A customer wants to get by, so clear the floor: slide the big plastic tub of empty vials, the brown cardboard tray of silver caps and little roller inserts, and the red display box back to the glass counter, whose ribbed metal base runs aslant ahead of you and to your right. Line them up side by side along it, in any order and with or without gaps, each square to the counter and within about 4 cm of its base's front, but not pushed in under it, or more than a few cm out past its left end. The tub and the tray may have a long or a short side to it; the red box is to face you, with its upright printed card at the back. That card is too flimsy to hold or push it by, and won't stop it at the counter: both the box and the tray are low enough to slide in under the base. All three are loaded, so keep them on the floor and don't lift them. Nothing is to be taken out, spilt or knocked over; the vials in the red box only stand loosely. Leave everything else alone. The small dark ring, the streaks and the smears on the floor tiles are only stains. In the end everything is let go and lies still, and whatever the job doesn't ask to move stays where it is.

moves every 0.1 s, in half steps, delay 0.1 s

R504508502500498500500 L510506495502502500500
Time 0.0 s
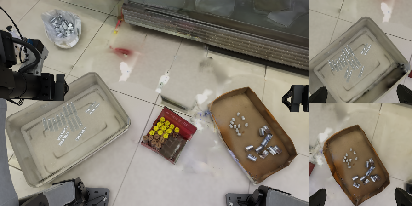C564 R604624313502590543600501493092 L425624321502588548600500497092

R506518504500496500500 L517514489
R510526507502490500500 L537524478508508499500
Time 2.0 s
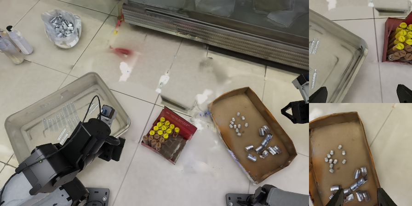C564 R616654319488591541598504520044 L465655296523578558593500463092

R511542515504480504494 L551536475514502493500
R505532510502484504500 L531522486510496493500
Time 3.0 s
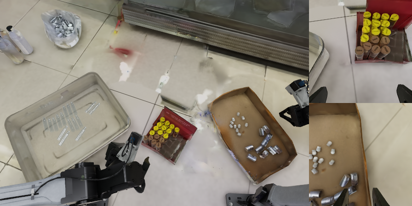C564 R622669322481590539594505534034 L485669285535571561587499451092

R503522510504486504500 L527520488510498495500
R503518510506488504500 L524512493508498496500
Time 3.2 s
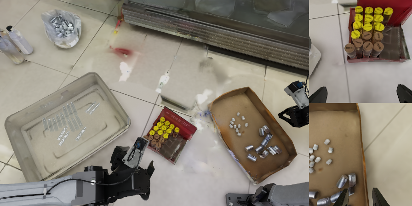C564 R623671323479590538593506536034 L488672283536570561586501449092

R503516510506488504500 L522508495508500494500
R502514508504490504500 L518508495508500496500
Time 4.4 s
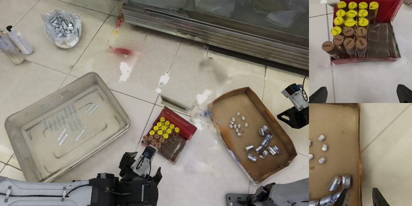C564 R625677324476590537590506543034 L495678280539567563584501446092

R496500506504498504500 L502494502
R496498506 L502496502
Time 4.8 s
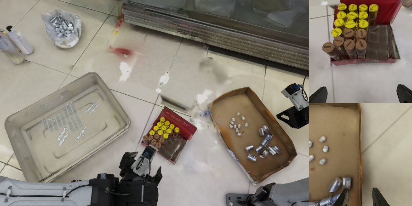C564 R625677324475589538590507544034 L495677280540566564585501447092

hold
hold
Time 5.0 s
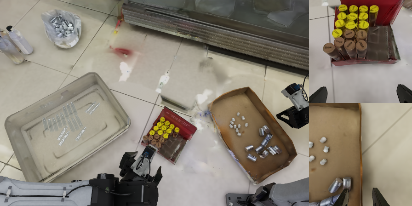C564 R624677325474589538589507544034 L495677280540566564585501447092

hold
R500508504 L502516500
R498516506 L502532500
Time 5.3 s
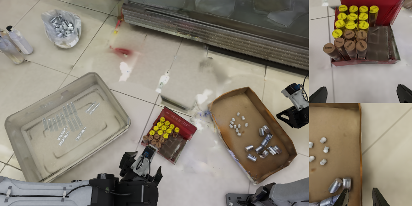C564 R625677325474589538589507544034 L495677280540565564585500447092

R493530508 L502560504
R489538509 L502574508
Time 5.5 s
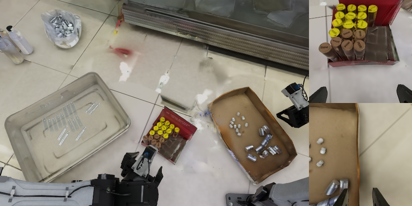C564 R625678326475588540590505544034 L496680280542564564585498447092

R488534507 L499568510501500508500
R484534507 L499556516501500510500
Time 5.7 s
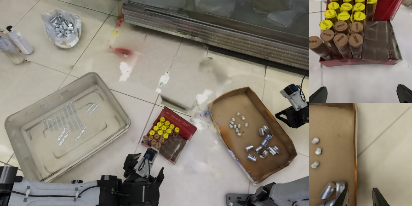C564 R626681327475588540590505544034 L498685280542564564585497447092

R483532509 L504542524501500508500
R482532507 L506536526499502508500
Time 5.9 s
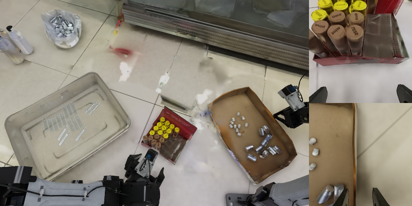C564 R625683328475588540589505545034 L498689281542563565585498448092

R484528505494502502500 L503534520499504508500
R486518503 L501526512497504508500
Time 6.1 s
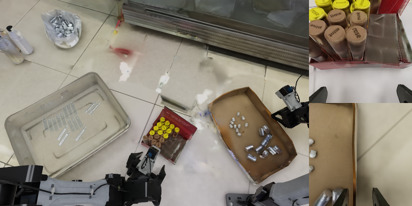C564 R625686328475588540589505545033 L499691284541563566586497449092

R488518503 L499520510497504510500
R488518505 L503512512498504506500
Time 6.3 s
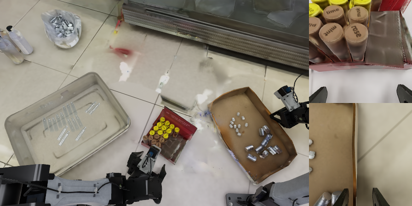C564 R624687329475588540589505545033 L499693284541564565586499448092

R488522503 L507510514498504504500
R486522503 L507508516498504506500
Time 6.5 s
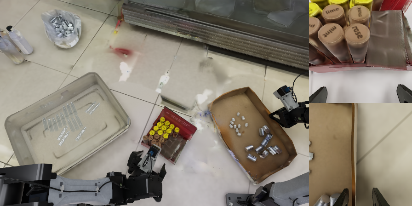C564 R624688329475588540589505545033 L500693285541564566586498448092

R486522503 L505510516496504506500
R488520503 L509506513496504504500
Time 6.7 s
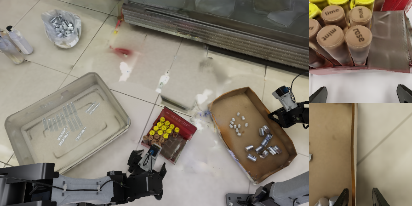C564 R624689330475588540589505545033 L500694286540564566586499448092

R490516499 L511504509
R492510497 L510502505
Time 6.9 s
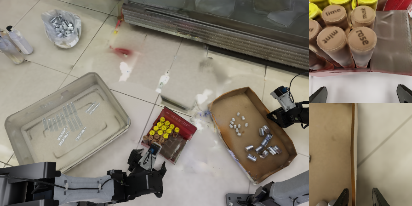C564 R623691330474588540589506545033 L499695287540565565585500448092

R492506497 L510500503
R492506499 L510498505
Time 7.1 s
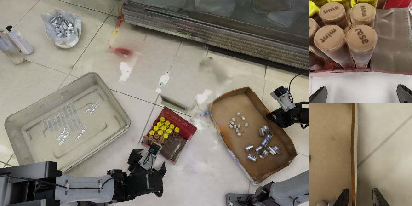C564 R623691330474588540589506545033 L499695287540565565585500448092

R492506499 L510498505
R492506499 L510498505
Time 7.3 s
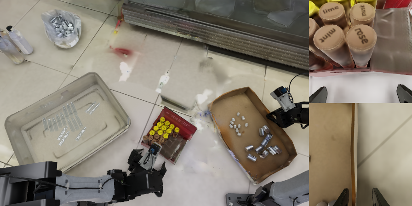C564 R623691330474588539589506545033 L499695287540565565585500448092

R496504498 L510496503
L512492501
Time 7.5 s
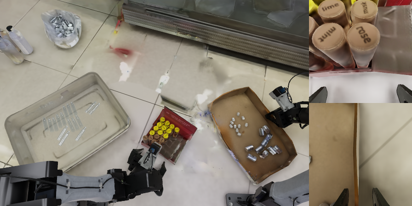C564 R622691330474588539589507545033 L499696287539566564585501447092

L510492501
L506494502
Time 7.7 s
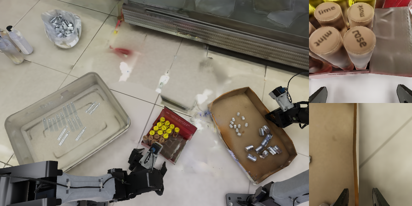C564 R622692330475589538590507544033 L500695287540566564585500447092

hold
hold
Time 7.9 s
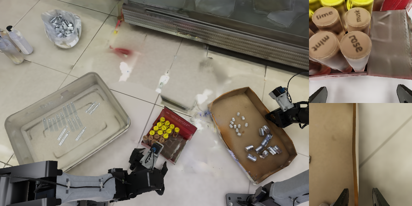C564 R622692330475589538590507544033 L501695287540566564584500447092

hold
R500500500500498502466
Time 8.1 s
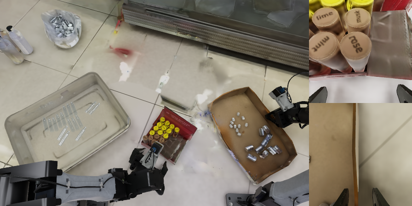C564 R622692330475589538590506544033 L501695287540566564585500447092

R500500500500498500466
R500500500502498500489
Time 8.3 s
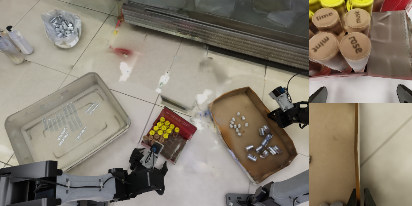C564 R622692330475589538590507544008 L501695287541566564585500447092

hold
hold
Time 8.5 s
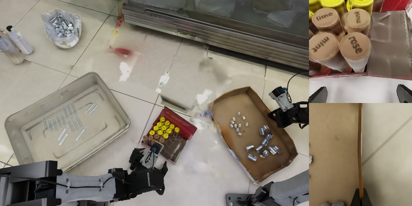C564 R622692330475589538590507544004 L501695287541566564585500447092

hold
R504500504502504500496 L504500508
R508500507502508500496 L509502515
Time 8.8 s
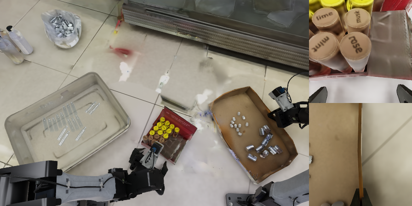C564 R622692330475589538590507544004 L501695288540566564585500447092

R515500511500514500496 L515502523
R521498517500522500496 L520504525
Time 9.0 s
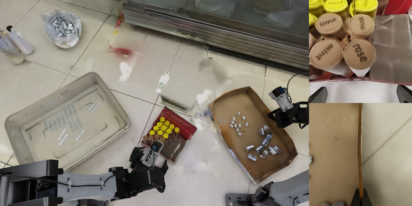C564 R622692330475589538590507543004 L501695289540566564585500448092

R527498522500530500496 L526502532
R534498526500536500496 L533500540502502500500
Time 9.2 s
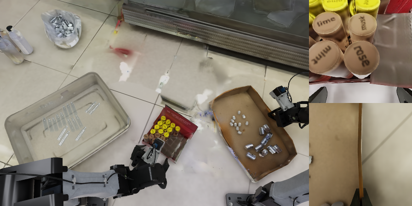C564 R623692331476589539592507540004 L502695291539566564585500448092

R538498528498540500496 L539500550
R540498528498542500496 L544500555504500500500
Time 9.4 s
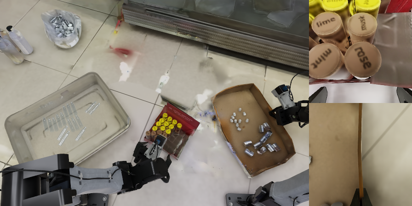C564 R625692333479588542594507533004 L505695295539566564586500448092

R542498529498544498496 L546498559
R544498531496548498496 L546498561
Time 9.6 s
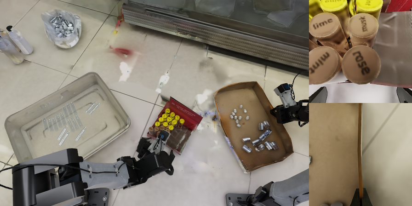C564 R626692335481588544596508526004 L508696300538566565586500449092

R544498531496548498496 L544498561502502500500
R544498531496550498496 L546496561502502498500
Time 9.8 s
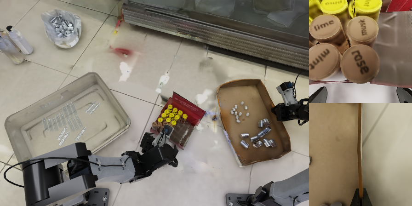C564 R628692337485588546598508517004 L511696305537566565587501450092

R544498529496550498496 L546498561502500498500
R544496529494550496496 L548498561
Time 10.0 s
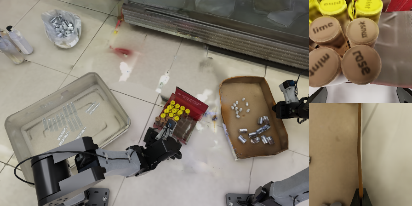C564 R630692339489588547599508508004 L514696310537566566587501451092

R544498527494550496496 L546500561502500498500
R546498527496552496496 L544500561
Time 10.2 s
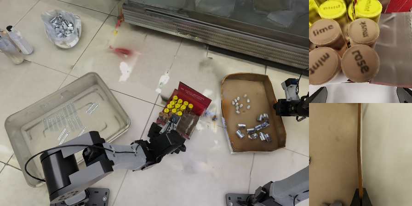C564 R631692341493588547600509499004 L518695315537565566587500451092

R546498525496550496496 L542504561502500500500
R544498523496550496496 L540506562502498500500
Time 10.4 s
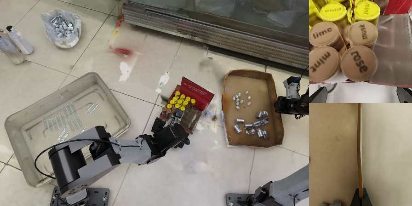C564 R633692343497588547599509490004 L522695320537564567588500452092

R539498520496542496496 L540508562
R535498516496538496496 L540508564500498500500
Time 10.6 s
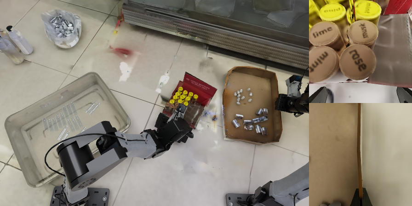C564 R635692344501588547598509481004 L525695326536564568588500453092

R531498510496528496496 L540508564500498500500
R526498506498522496496 L540508564500496500500
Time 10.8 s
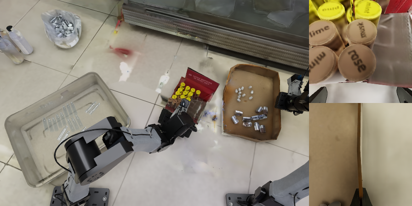C564 R636692346504589546596509475004 L528695331535564568589500454092

R522498503498518494496 L538508564
R520498503498514494496 L536510566502496500500
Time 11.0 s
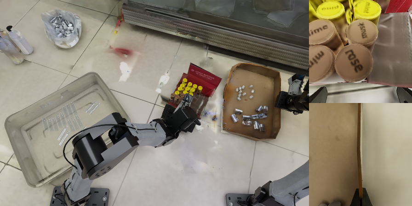C564 R636692346505589546596509473004 L532696336534564569590500455092

R520498503498514496496 L536510566502496500500
R518498501498512496496 L536512566500496500500
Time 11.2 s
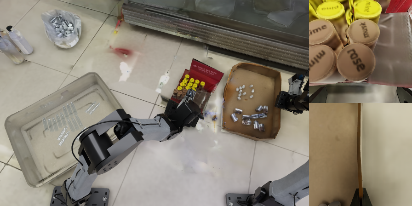C564 R636692346505589546596509472004 L535696342533564569590500457092

R518498501498510496496 L534512566500494500500
R514498501498508496496 L534510568502494500500
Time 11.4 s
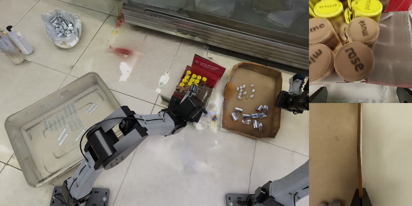C564 R637692346507589546595509470004 L538696347532564570591500458092

R512498501498504496496 L532510568502494500500
R508498499 L530510568502494500500
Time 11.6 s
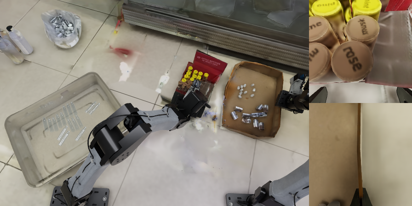C564 R638692346508589545594508468004 L541696352531564570591500459092

R506498498 L528512568502492500500
R504498498 L524512567502492500500
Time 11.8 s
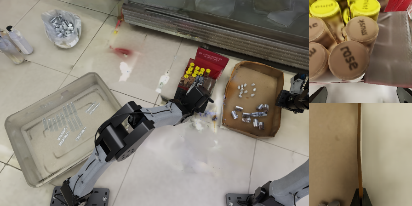C564 R638692346508589545594508467004 L544696357530564571592500461092

R504498498 L515512549
R504498498 L511512541
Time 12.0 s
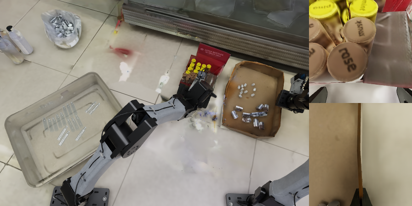C564 R638692346508589545594508467004 L547696362529563572593500462092

L508512538
L508514538500496500500
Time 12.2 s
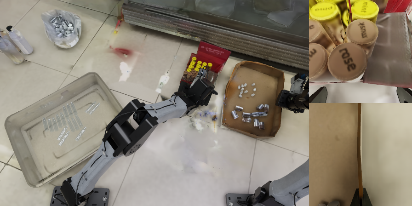C564 R638692346509589545594508467004 L548696365529563572593500463092

L506514534
L504516528500496500500
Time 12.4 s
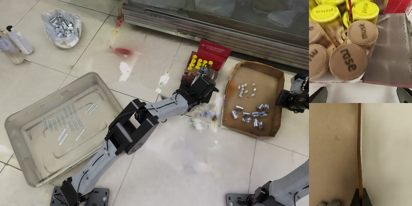C564 R638692346509589545594508467004 L549695368528563572593500464092

L504514524
L503514522
